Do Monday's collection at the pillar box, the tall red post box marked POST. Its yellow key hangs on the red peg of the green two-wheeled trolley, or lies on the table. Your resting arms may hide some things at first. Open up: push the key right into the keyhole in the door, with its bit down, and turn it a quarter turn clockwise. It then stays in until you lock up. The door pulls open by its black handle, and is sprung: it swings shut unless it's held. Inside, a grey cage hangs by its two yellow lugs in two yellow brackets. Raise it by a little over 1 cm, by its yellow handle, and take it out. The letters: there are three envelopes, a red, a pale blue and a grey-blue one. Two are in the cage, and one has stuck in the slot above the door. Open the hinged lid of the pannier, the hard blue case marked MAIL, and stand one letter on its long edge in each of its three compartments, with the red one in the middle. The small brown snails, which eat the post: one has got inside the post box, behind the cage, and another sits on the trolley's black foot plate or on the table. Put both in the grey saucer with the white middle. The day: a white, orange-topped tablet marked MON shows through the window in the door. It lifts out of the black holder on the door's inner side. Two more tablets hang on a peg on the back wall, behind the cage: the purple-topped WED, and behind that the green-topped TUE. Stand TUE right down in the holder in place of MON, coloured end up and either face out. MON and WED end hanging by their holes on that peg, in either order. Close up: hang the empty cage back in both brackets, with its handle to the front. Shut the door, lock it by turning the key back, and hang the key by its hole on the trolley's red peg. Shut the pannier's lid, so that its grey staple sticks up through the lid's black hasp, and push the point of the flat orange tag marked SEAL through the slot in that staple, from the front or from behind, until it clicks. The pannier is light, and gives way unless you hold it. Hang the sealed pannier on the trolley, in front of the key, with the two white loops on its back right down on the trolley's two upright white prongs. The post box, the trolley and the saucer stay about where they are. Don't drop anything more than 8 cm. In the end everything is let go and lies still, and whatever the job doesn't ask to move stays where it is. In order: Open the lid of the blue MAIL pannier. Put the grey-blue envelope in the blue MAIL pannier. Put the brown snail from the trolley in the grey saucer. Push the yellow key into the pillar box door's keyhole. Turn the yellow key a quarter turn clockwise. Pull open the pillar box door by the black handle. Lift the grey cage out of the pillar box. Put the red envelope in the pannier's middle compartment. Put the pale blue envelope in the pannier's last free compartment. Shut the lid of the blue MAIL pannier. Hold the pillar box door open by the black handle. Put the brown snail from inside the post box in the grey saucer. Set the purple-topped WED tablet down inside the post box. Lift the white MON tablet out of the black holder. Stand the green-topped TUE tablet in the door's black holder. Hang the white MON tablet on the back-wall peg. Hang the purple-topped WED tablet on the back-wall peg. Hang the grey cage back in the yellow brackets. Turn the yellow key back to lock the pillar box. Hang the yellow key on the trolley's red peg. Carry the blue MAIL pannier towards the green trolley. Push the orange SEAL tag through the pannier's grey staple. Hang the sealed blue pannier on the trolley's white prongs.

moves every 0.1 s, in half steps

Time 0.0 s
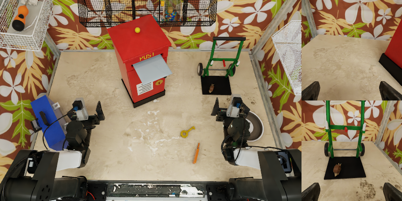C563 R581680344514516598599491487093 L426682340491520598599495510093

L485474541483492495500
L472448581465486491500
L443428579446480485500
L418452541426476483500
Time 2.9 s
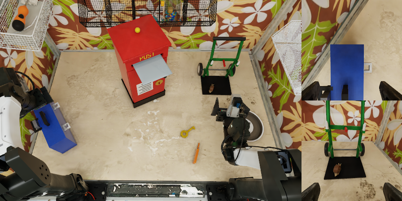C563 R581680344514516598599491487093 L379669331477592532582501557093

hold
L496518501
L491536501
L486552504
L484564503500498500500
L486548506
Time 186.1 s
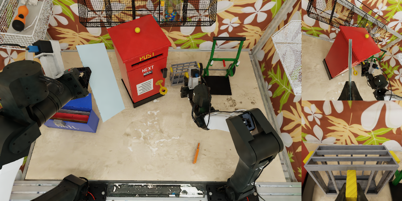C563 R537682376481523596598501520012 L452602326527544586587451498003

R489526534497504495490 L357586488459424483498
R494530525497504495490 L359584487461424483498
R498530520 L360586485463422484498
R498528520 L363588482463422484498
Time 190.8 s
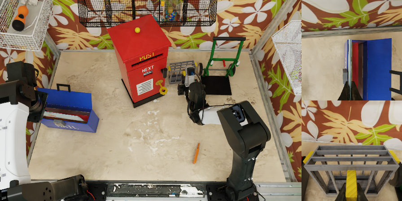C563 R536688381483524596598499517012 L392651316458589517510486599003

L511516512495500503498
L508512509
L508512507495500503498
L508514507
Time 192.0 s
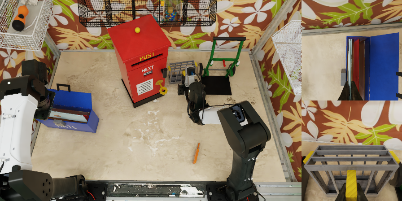C563 R536688381483524596598499517012 L394657318458590510510494599003

L501516509492500499498
L501510509494500500498
L501510509494500500498
L501510509494502500498
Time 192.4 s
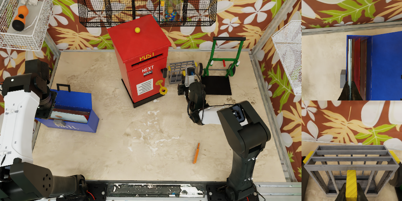C563 R536688381483524596598499517012 L394660319458591506510498599003

L501510511492502499498
L501506509494502500498
L501506511494502500498
L501506509494502500498
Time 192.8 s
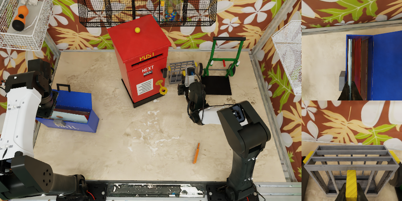C563 R536688381483524596598499517012 L393662320459591503510501599003

L501508511494502500498
L501504509494502500498
L499504508
L498506508497502497498
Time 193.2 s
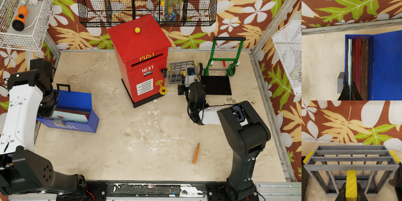C563 R536688381483524596598499517012 L393664321459591501510504599003

L496510507
L498510506
L498512506497502495498
L499516504498502493498
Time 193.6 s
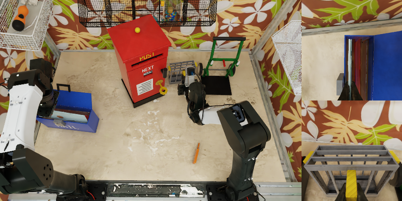C563 R536688381483524596598499517012 L392665322459591500510504599003

L497522503496502492498
L501522503497502491498
L503524503497502491498
L503526503497502491498
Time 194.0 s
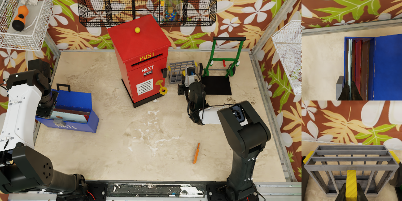C563 R536688381483524596598499517012 L391666322460592500510505599003

L503528503497502489498
L503524503497502491498
L503524503497502491498
L503524503497502491498
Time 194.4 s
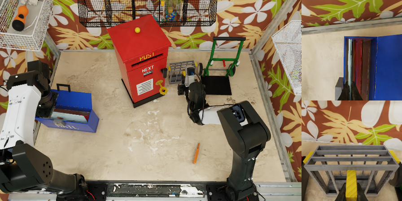C563 R536688381483524596598499517012 L390669322462593499510505599003

L501528503497502489498
L503524503499502491498
L503524503499504491498
L503524505499504491498
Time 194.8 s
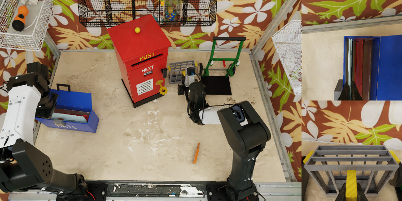C563 R536688381483524596598499517012 L390671322465593499510505599003

L501526504499502491498
L503524505499502491498
L503524505498502493498
L503526505498502493498
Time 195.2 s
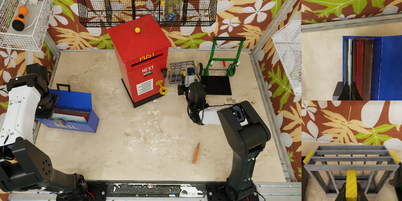C563 R536688381483524596598499517012 L390673322466594498510505599003

L503528503498502493498
L503524503498502493498
L503524503500502494498
L505524506500502494498
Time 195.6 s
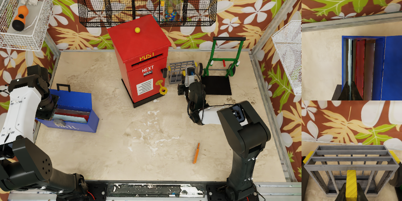C563 R536688381483524596598499517012 L389676322467594498510506599003

L505526504500502494498
L505520506500502494498
L505522504500502494498
L503524503500502494498
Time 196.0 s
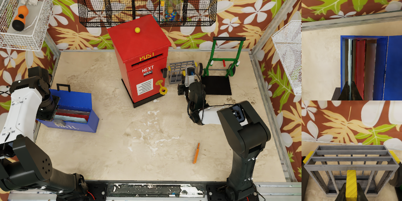C563 R536688381483524596598499517012 L389678322468595498510505599003

L503528503500502494498
L505524504500502494498
L505522506
L505524506500502494498
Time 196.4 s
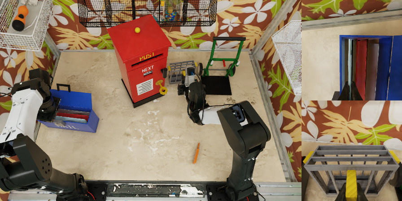C563 R536688381483524596598499517012 L389680322468595499510505599003

L503528503498502493498
L503524503498502493498
L505518504
L505512504
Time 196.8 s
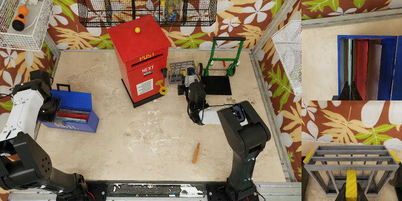C563 R536688381483524596598499517012 L389682322469595498510505599003

L506510502
L506510502
L506510502
L506510502
L506510502
L506510502
L504508499
L504504499
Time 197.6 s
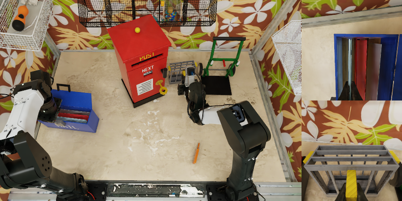C563 R536688381483524596598499517012 L389684322471596498511505599003

hold
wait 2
R500502500500500500529 L503500499500500500514
R500502500500500500529 L503500499500500500509
R500500500500500500523 L503502499498500499506
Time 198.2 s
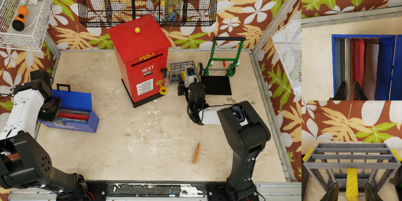C563 R536689381483525595598498518039 L389684323471596499511504599013

R501494503 L503500497
R501492503 L504500495
R501488503 L502500494
R501486504506500502500 L501500496
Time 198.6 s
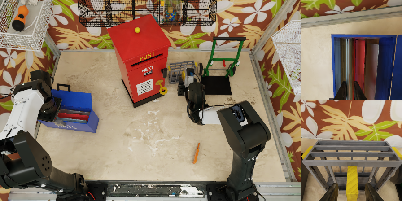C563 R536690381483527595598498518040 L389684323471596499511504599012

R501486504506500502500 L503500497
R501486504505500504500 L503500497
R505478466507500504500 L503474497
R509468427507500504500 L502448494
R519448401507486504500 L503428497
R528414406515474507500 L503422497
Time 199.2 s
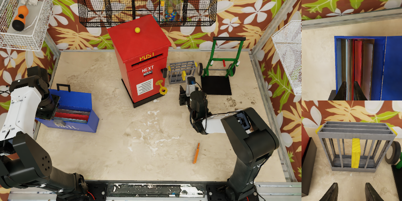C563 R537691367480532593597497522040 L389678324471596499511504599012

R532400420518460508500 L523416520511502487500
R533410424515448505500 L543408543521504473500
R520432431511446504500 L563408566533506462500
R507452431508444502500 L579416576537506457500
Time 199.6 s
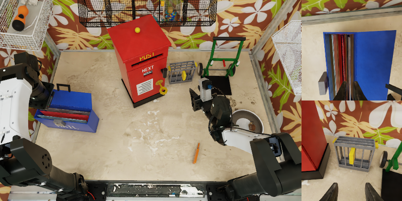C563 R545677356461525589592499540040 L393664331480597513513490599012

R495470437504450499500 L577436567532506458500
R495480444503456499500 L570446564529506463500
R491486462503470499500 L557464558521506467532
R493492477503480499500 L544478552515504471532
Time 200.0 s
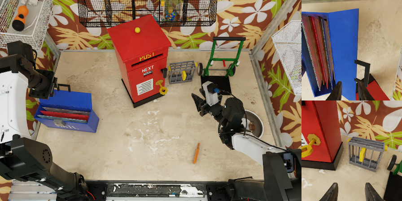C563 R544674349446524580583500556040 L400657341497596526512474596034

R494498487503488499500 L533488536509502480518
R500498494504494499500 L523490520506502487500
R505494497 L518486510504500493500
R506492500 L515484507506500495500
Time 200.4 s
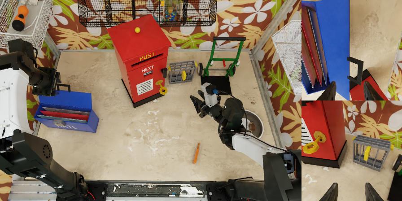C563 R543675347443525578581500559040 L403657344503596527511473596044

R508490502506500500500 L513484506
R508490502506500500500 L510484507
R508490502506500500500 L510484507
R508490502506502500500 L509484505
R508490502506502500500 L508484507
R510490503506502500500 L508484507
R510490503506502500500 L508484507
R508490502506502500500 L508484507
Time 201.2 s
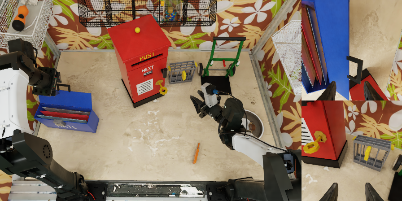C563 R543675347443525578580500559040 L403657344504596528511472595044

R508490502506502500500 L508486507
R508490502506502500500 L509488505
R510490503506502500500 L508494502
R510490503506502502500 L504494501
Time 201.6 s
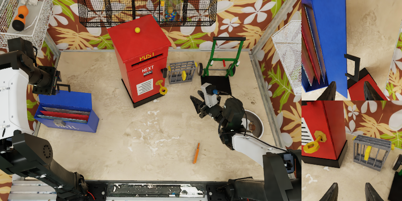C563 R543675347443526578581500559040 L404656345504596529511471595044

R508490502506502500500 L504494501
R507488504506500500500 L504494501
R507488504506500500500 L504494501
R505488504506500500500 L504494501
R505488504506500502500 L504494501
R505488504506500502500 L504494501
R505488504506500502500 L504494501
R505488504506500502500 L502494501
R505488504506500502500 L502496501
R503488503506500502500
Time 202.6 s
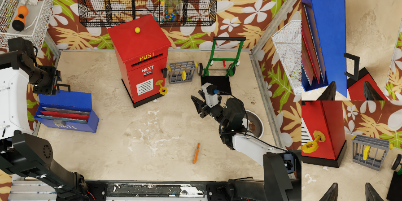C563 R544675347443525578581500559040 L404656345505596529511471595044

R501490503
R499492502
R500494500
R500496500
R500496500
L501512504
L499524508
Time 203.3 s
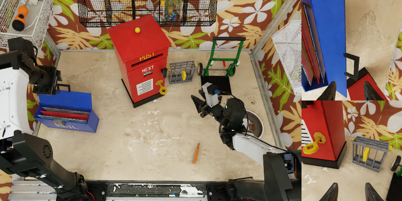C563 R544674348443524578581500559040 L404656345505596529511471595044

L499532510
L499526508
L499520510
L497518510
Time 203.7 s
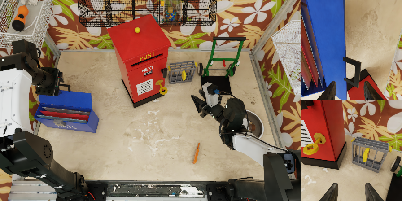C563 R544674348443523578581499559040 L404660346505596529511471595044

L498522508
L498522506
L498522508
L498522508499498502500
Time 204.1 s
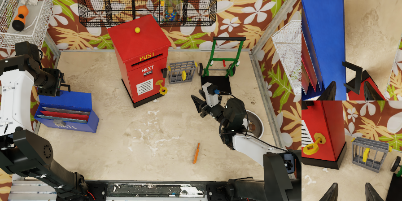C563 R544674348443523578581499559040 L404662347505596529511471595044

L498518506
L499516504
L496514501
L496512499
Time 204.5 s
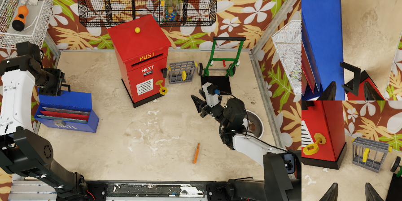C563 R544674348443523578581499559040 L404663348505595530510470595044

L496512499
L494514498
L494514498
L494512498
L494512498
L494512498
L494512498
L494512498
L496512499
L496510499
L496506499
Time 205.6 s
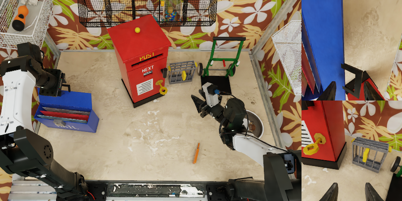C563 R544674348443523578581499559040 L404664347505596529510471595044

L496506501
L496506499
L496504499
L496504499
L496504499
L496504499
L496504499
L496504499
L496504499
L496504499
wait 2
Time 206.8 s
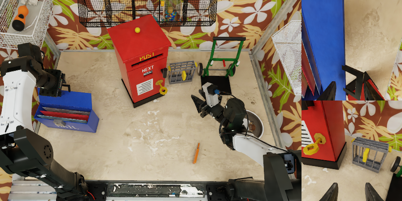C563 R544674348443523578581499559040 L404664347504596529510471595044

L494486479518500497487
L490472459533500496487
L492460439548500494488
L490450425552502496494
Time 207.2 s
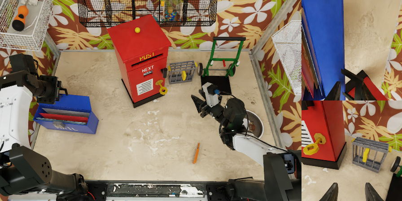C563 R544674348443523578581499559040 L403663340504590543508457590028

L493468429552504494493
L497478442556508495500
L498484453563510495495
L499484458566512498500
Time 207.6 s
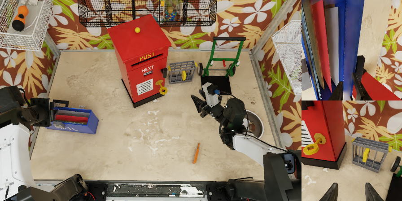C563 R544674348443523578581499559040 L401666325505580560502440580021

L500486462570514499495
L501488465571514502500
L502496467570516504500
L505496472570518505500
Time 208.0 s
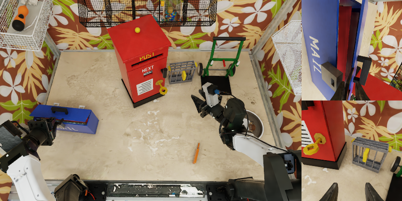C563 R544674348443523578581499559040 L399672314506560580496421561017

L507480490556520509500
L511490493551518510507
L511504491544516508508
L511502491540514506505
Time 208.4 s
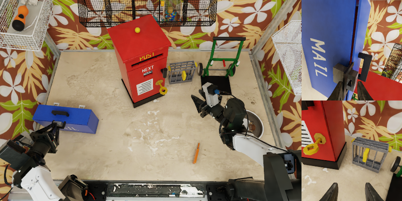C563 R544674348443523578581499559040 L399678311508543590496410544024

L509470490534514511500
L512460487524512512500
L514458483519512512500
L518466489514512509500
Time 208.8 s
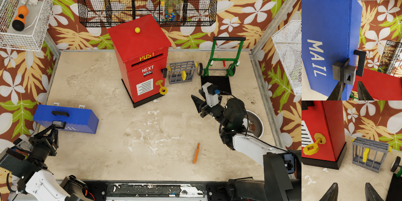C563 R544674348443523578581499559040 L399676308507536593499407536024

L518474489511512506500
L518474489509512505500
L515470486511510506500
L515466486510510507500
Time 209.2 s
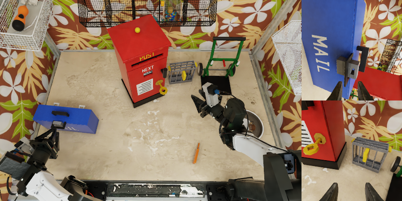C563 R544674348443523578581499559040 L400677306508536593498407536024

L514462488512510508500
L513462494512510508500
L511466497510510507500
L510466501510510507500
